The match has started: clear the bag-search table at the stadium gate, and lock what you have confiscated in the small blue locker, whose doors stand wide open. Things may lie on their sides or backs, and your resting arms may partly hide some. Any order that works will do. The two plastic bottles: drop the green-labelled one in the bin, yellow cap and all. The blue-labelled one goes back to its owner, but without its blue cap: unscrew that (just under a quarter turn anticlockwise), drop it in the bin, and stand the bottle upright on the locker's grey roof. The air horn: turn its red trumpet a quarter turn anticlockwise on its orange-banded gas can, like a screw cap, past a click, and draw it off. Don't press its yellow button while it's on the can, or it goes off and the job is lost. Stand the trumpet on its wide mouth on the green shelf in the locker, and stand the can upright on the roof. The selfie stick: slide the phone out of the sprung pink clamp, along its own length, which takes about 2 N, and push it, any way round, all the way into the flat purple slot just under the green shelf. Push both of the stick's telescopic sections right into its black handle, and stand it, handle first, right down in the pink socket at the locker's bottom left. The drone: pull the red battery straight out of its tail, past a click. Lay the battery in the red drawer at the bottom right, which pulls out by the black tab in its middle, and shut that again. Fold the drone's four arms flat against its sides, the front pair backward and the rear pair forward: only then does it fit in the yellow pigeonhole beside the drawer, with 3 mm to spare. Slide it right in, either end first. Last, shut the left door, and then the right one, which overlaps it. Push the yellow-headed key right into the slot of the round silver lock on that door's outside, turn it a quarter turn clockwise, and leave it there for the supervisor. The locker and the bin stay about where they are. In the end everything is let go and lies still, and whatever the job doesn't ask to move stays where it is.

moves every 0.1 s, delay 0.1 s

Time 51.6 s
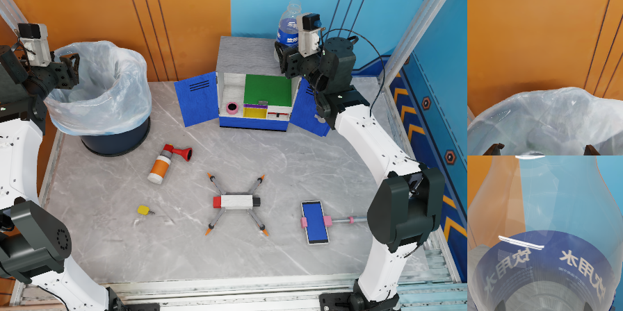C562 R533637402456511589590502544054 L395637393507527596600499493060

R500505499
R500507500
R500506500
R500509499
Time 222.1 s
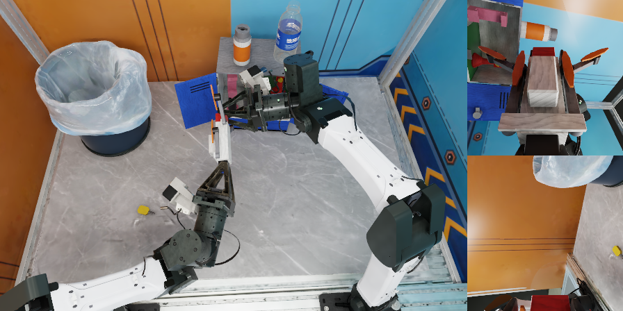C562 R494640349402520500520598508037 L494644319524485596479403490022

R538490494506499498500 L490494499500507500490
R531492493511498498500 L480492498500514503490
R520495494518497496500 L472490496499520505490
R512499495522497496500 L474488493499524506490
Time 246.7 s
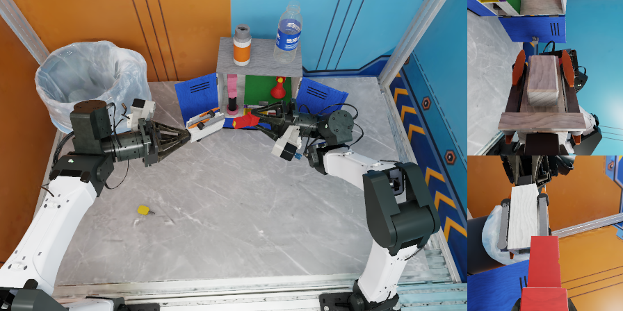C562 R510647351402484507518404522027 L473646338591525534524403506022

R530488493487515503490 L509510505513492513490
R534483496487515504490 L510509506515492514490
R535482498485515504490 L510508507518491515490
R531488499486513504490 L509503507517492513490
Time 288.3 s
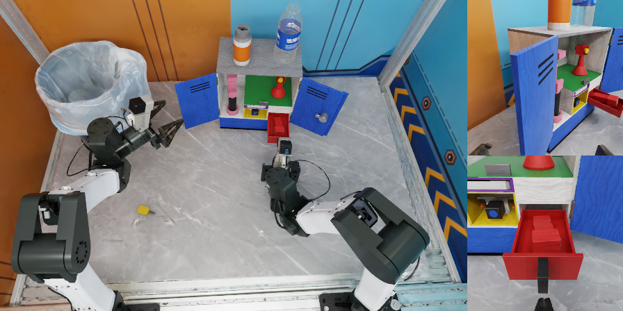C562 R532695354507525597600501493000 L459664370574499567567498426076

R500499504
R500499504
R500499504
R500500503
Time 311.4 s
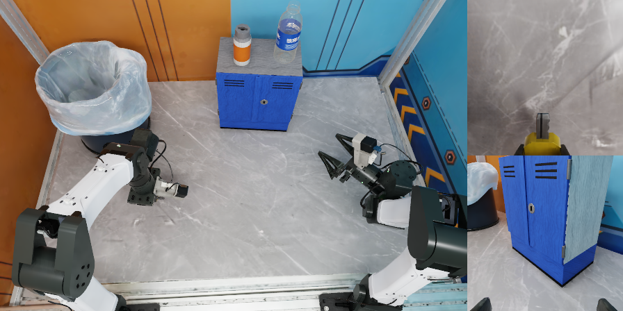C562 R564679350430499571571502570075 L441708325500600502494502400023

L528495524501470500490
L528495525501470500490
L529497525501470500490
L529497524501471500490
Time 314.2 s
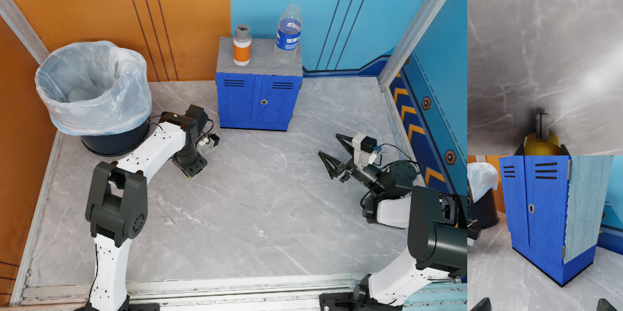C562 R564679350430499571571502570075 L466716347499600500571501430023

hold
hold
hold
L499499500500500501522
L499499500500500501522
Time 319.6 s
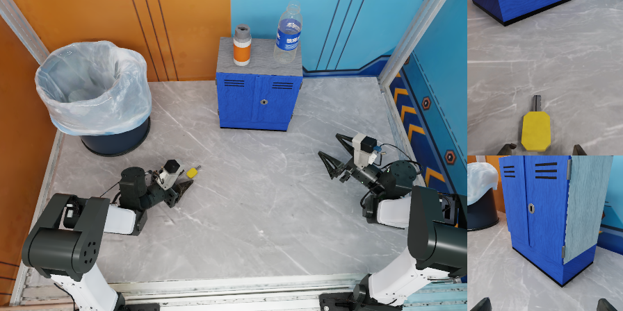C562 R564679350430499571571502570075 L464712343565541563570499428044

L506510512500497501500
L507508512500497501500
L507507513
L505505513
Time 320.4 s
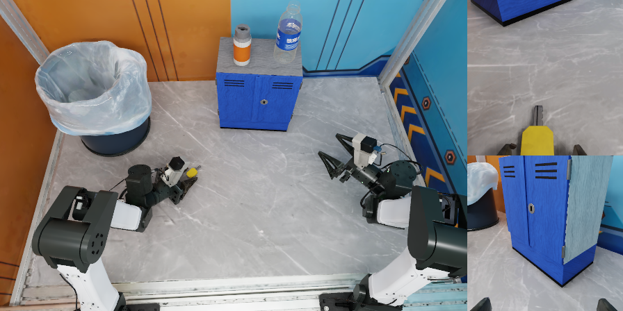C562 R564679350430499571571502570075 L466714346565542564570499429044

L501504507
L501504506
L500502504
L500502502
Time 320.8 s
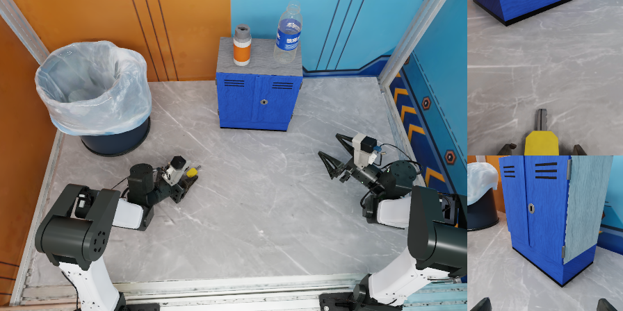C562 R564679350430499571571502570075 L467715348563542565571500430044

hold
L500502499
L500502499
L500502499
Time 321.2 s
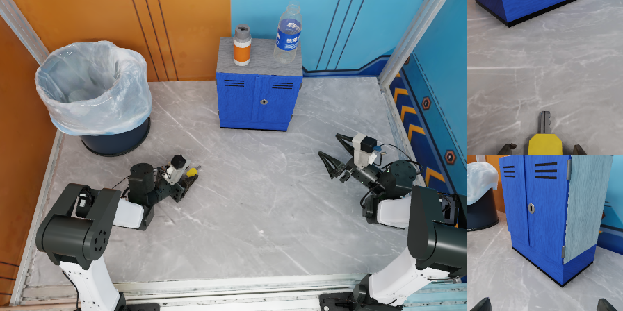C562 R564679350430499571571502570075 L467715348563542566572501431044

L500502499
L500502499
L500502499
L500502499
L500502498
L500502498
L500502498
L500501499
L500501498
L500502498
L500501499
L500502499
L500501499
L500501499499501500460
L499501499499501500460
L499501499499500500478
L499501499499500500478
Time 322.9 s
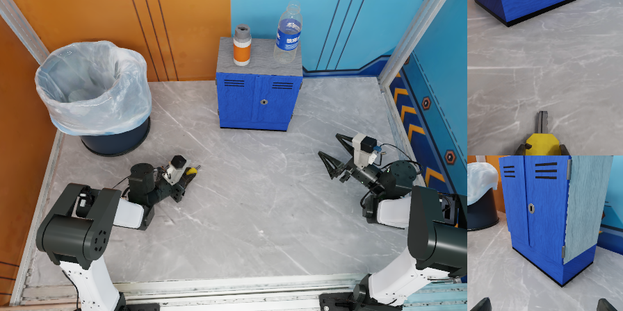C562 R564679350430499571571502570075 L467715348563542565572500430023

L499501499499500500478
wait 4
L503483499498499497490
L505465500496498494490
L512458502494496488490
L519452507495493482490
L526457511494492478490
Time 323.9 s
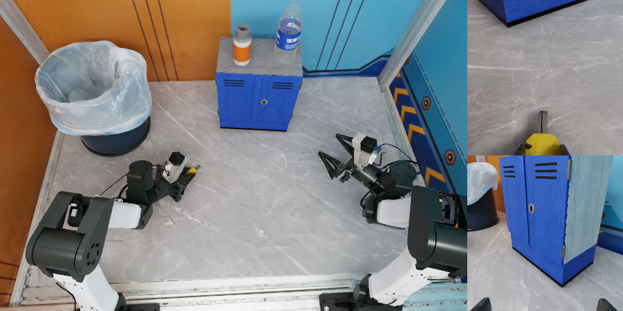C562 R564679350430499571571502570075 L468710347564544563573491432023

L527461513493490476490
L528458516494488474490
L528455519496487473490
L529454521498486472490
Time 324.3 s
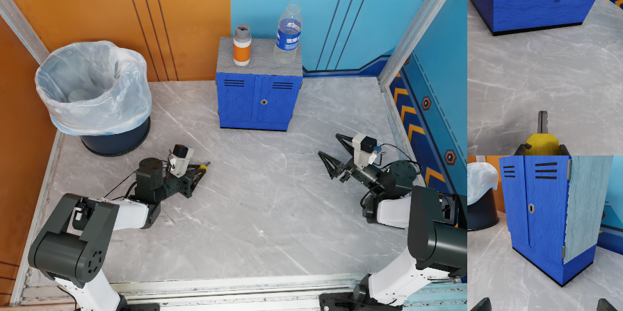C562 R564679350430499571571502570075 L477706347567540562574467441023

L528455522498486472490
L528457522497486472490
L528457521497486472490
L527456521497486471490
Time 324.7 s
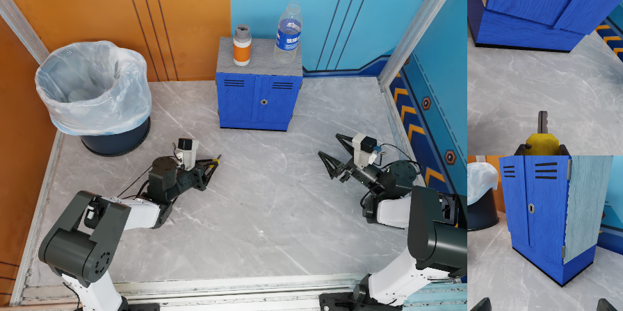C562 R564679350430499571571502570075 L486700350568533566571446454023

L527455521497485471490
L527456520497485471490
L526455520497485471490
L526455519497485470490
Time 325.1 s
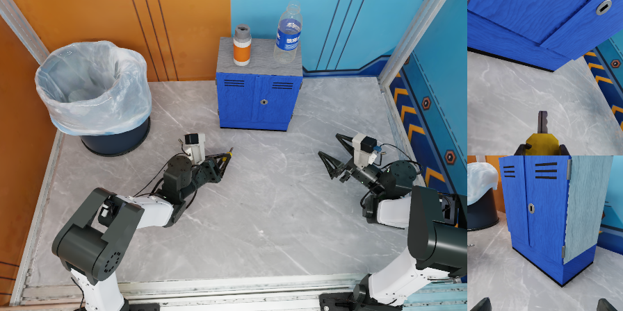C562 R564679350430499571571502570075 L495695353567526570561427469023

L525455519497485470490
L525455518497485469490
L524455518496485469490
L524455518496485469490
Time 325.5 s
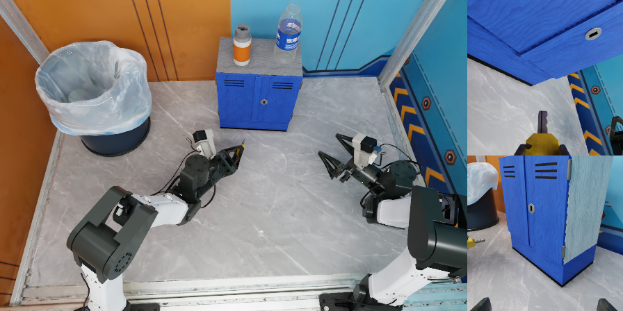C562 R564679350430499571571502570075 L505690356563520575546413484023

L523456518496485469490
L522459518495485470490
L521463518494485470490
L512470515496488477490
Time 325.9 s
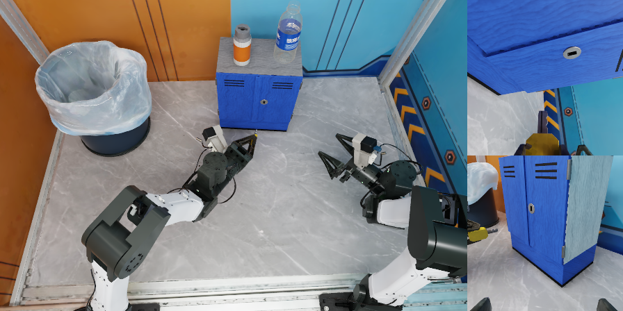C562 R564679350430499571571502570075 L514683360557512581526403496023

L508474517497490480490
L505478518498491482490
L507477519498491483490
L506478514500493486490
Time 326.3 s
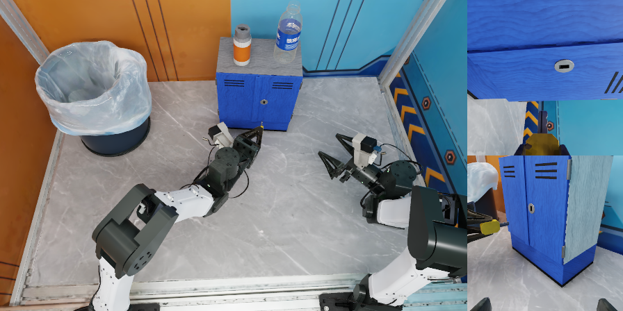C562 R564679350430499571571502570075 L517680365552509585511401504023

L504479511502495489490
L501481511504497491490
L500482512504497493490
L499482513505497494490
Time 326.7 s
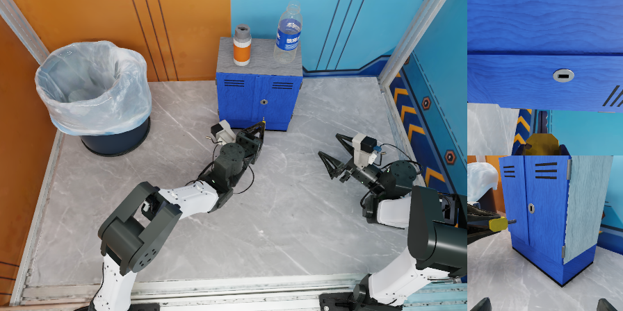C562 R564679350430499571571502570075 L519680368550509586505400508023

L500480513505498494490
L499479514506498494490
L498480512506498494490
L498480509506498494490
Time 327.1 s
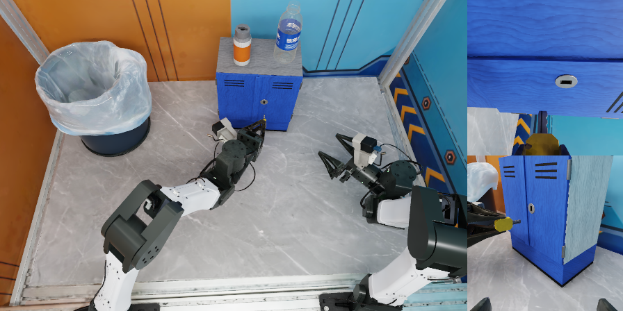C562 R564679350430499571571502570075 L519680370549510587505400508023

L499480506506499494490
L500479505506499494490
L500479505506499494490
L499479505506499494490
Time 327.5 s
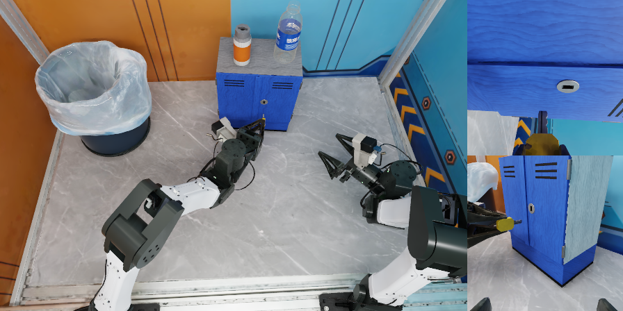C562 R564679350430499571571502570075 L519680371549510587505400508023

L499480504506499494490
L499483503505499495490
L500487502504499496490
L500491501503500497490
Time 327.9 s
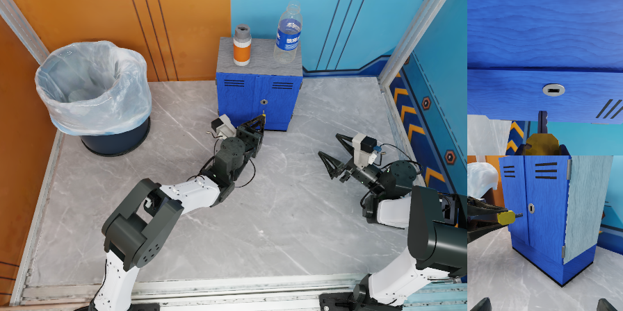C562 R564679350430499571571502570075 L519677372548505587502400505023

L500496500
hold
hold
L500502500
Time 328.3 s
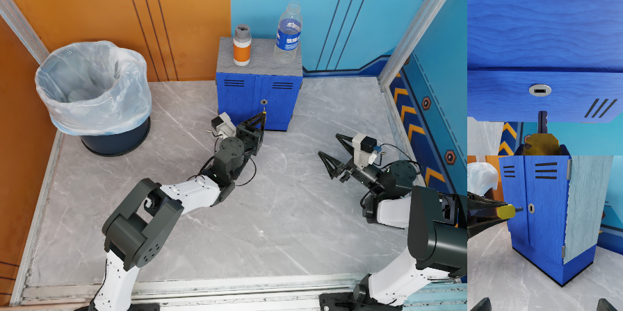C562 R564679350430499571571502570075 L519675372548502587499400502023

L500503500
L500502500
L500502500
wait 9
L500502502499499500490
L500502505500498500490
L501501508500497499490
L501500509501497499490
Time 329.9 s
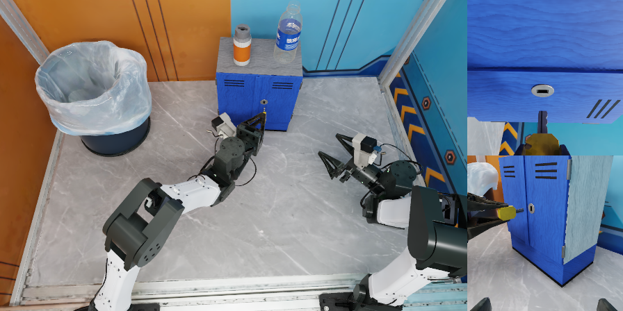C562 R564679350430499571571502570075 L519675373548502588499400503023

L500500510501496499490
L499500510501496499490
L499499507501496499490
L498499505
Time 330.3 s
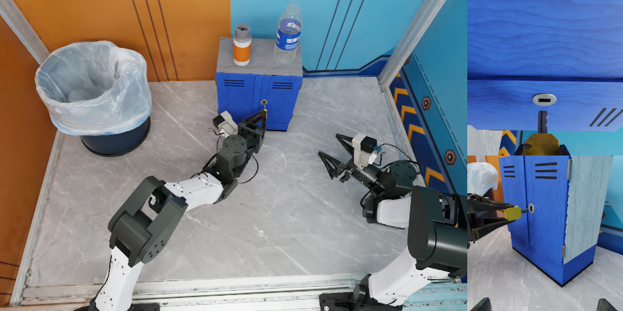C562 R564679350430499571571502570075 L520676375546501589499400502023

L498498502
L499498502
L499498502
L500498502
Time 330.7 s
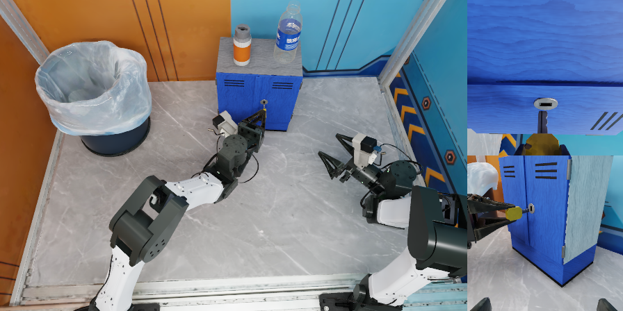C562 R564679350430499571571502570075 L520676376545501589499400502023

L500498501
hold
hold
hold
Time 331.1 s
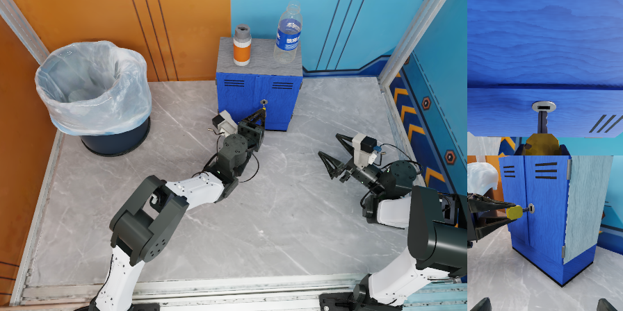C562 R564679350430499571571502570075 L519676376544501590498400502023

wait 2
L501499500
L501499501
L501499502
L501499502
L501499502
L502500502
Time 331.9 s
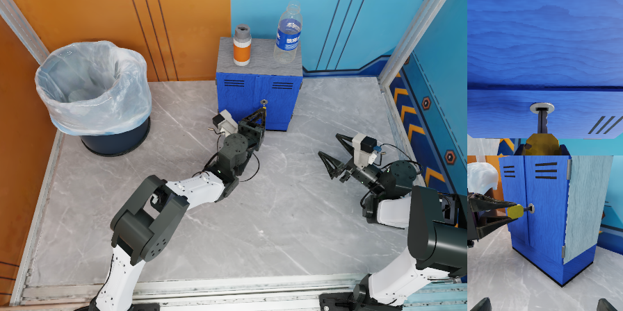C562 R564679350430499571571502570075 L520675377544500590498400501023

L502501503499501500490
L501502503
L500503504
L500503505
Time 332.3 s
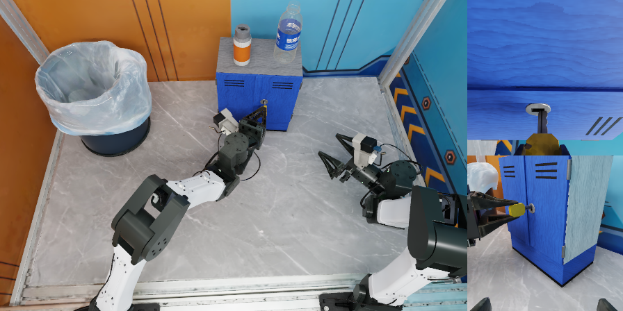C562 R564679350430499571571502570075 L520674377544499590497400501023

L500503507
L500500500500500500490
hold
L499500499
L499500498
L499500497
L499500497
L498501498
L497502498
L496503498
L496504498
L496505499
L495505500
L495505500
L495505500
L495505500
L495505500
L496505500
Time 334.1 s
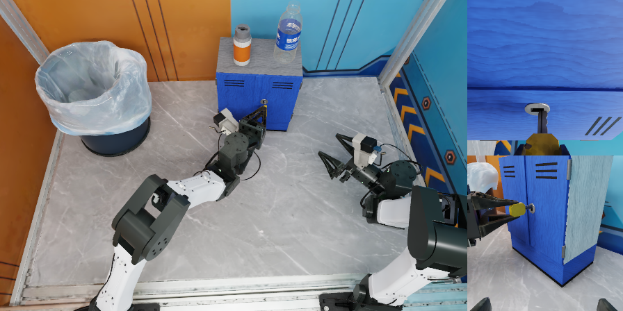C562 R564679350430499571571502570075 L520674377544499590497400500023

L497504500
L499503499
hold
hold
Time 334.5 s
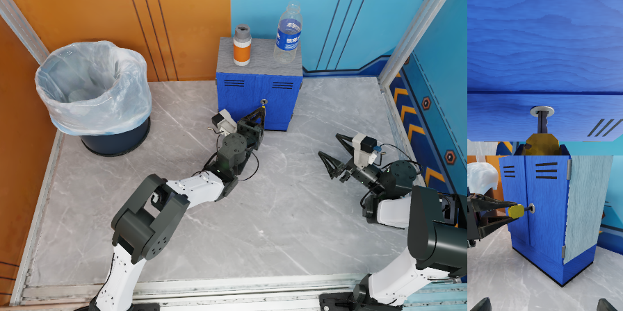C562 R564679350430499571571502570075 L519676377544499590497400501023

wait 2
L502499500
L503499500500502501490
L503499500
L503499500499503501490
L504499501499503501490
L504499501499504501490
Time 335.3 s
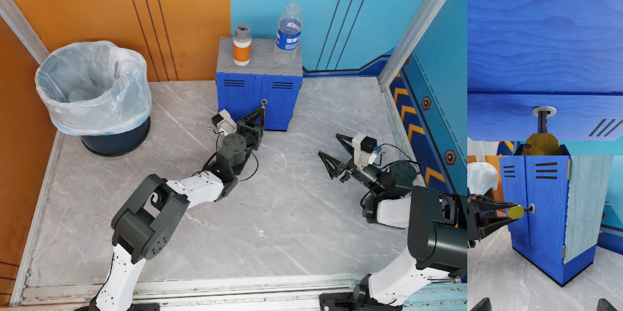C562 R564679350430499571571502570075 L519676377544499590497400501023

L504499502499503501490
L504498503
L504498503
L504498504
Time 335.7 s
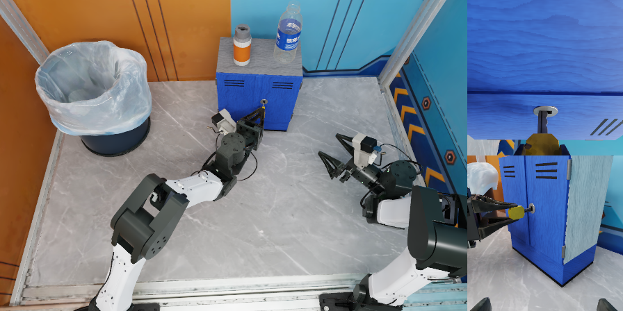C562 R564679350430499571571502570075 L519676378546500589497400501023

L504498505
L505497507
L505497508
L504498508
L504499508
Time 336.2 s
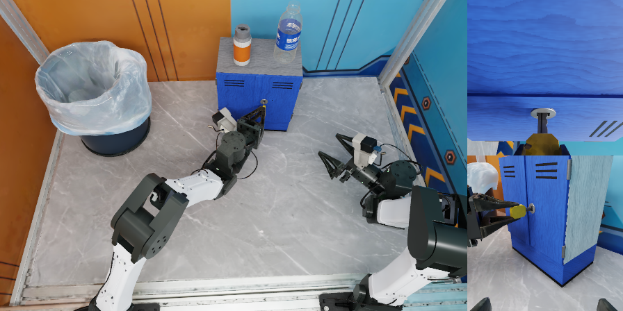C562 R564679350430499571571502570075 L519676378546500589497400501023

L503499508
L504499509
L504498509
L503498509
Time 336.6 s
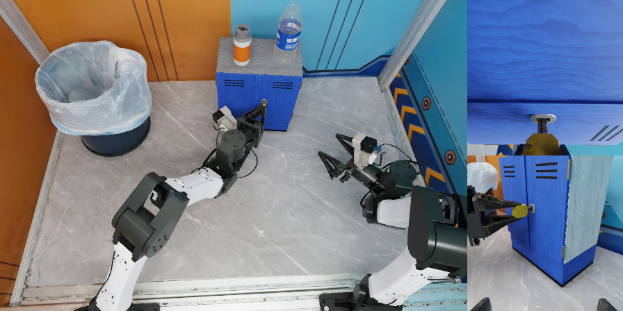C562 R564679350430499571571502570075 L520676380546500589497400501023

L503498509
L503498508
L503498509
L503498509
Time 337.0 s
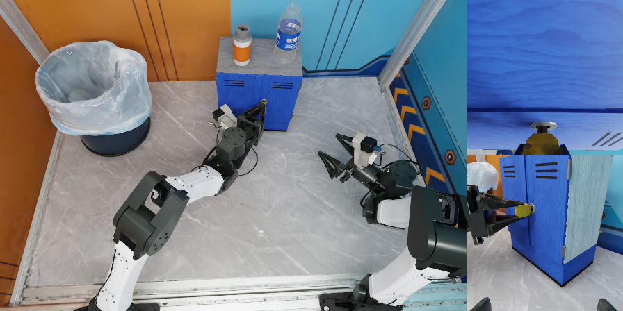C562 R564679350430499571571502570075 L520676381546500589497400501023

L503498509
L503498507
L503498506
L503498505
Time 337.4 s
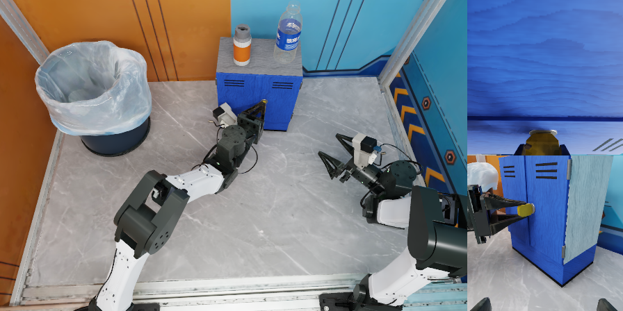C562 R564679350430499571571502570075 L520676382546500589497400501023

L503498505
L500500500
hold
hold
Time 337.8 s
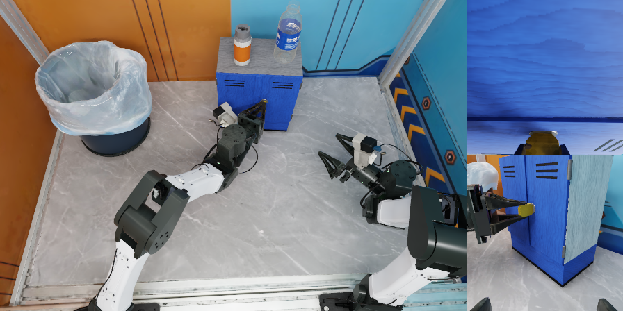C562 R564679350430499571571502570075 L520676383547501588498400502023

hold
L502500499501500508490
L503499497501500515490
L503499498502500522490
L503499498501500527490
L503499498501500530490
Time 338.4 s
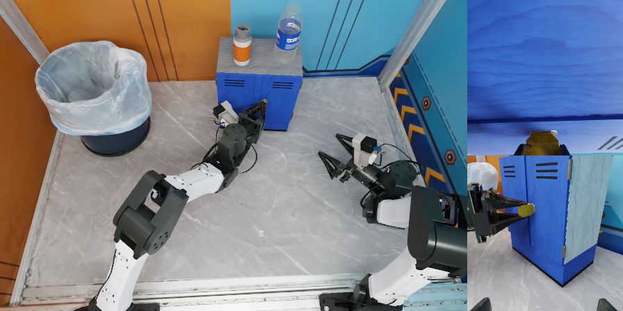C562 R564679350430499571571502570075 L520676383547503588507400500023

L503499498501500532490
L502499498501500532490
L501499498501500532490
L501499497501500532490
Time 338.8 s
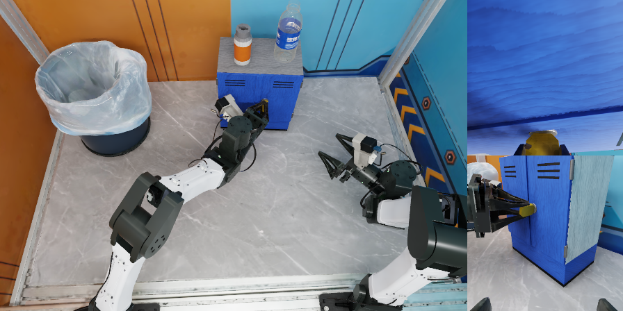C562 R564679350430499571571502570075 L521675383544514589533406499023

L501499497502500532490
L500499497502501532490
L500499497502501532490
L500499496502501532490
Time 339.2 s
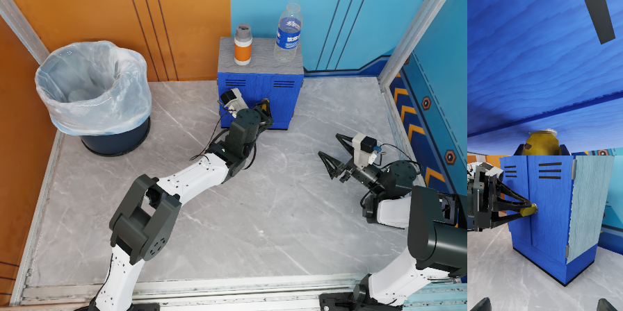C562 R564679350430499571571502570075 L521675383537525589557418499023

L501499496502501531490
L500499496502501531490
L500500497503500531490
L500500497503500531490
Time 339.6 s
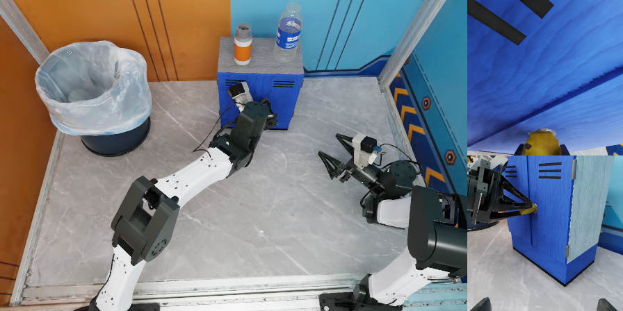C562 R564679350430499571571502570075 L521675383531534589577436497023

L500500497504500531490
L500500497504500530490
L500500498504500530490
L500500498503500530490
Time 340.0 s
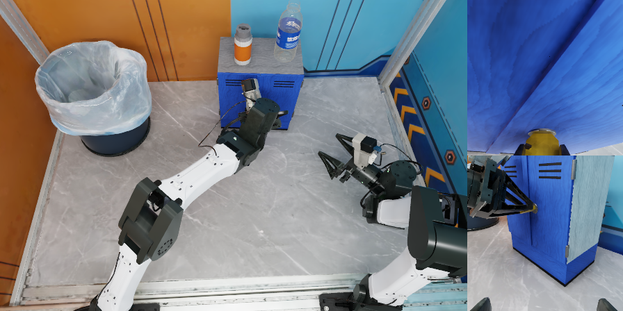C562 R564679350430499571571502570075 L521674383521540589591459496023

L500500498503500531490
L501501498503500530490
L501501497504500530490
L501501498504501530490
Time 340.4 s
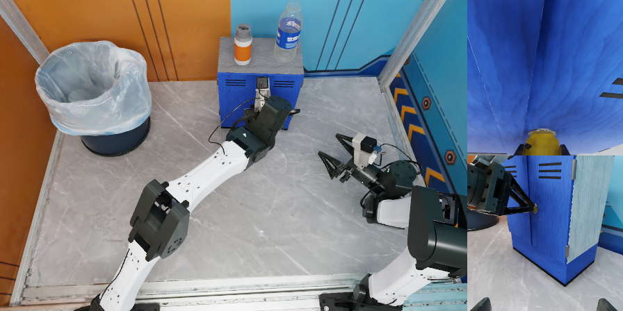C562 R564679350430499571571502570075 L522674383510543590599486496023

L501501498503501529490
L501501498502501522490
L500501498501501514490
L501501498501501508490
